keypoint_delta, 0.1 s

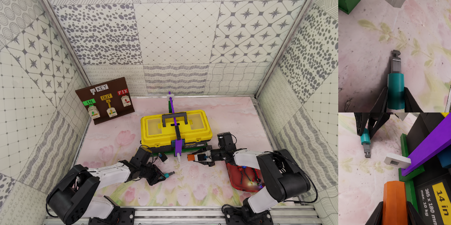R 120 838 366, -85 50 13, -11 -42 90, 34. L -53 874 276, 66 75 3, 49 -39 -78, 23. Camera 895, -2 78 62, 100 2 0

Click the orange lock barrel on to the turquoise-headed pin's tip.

R500500500496486531503514469 L500500500489509517511491481
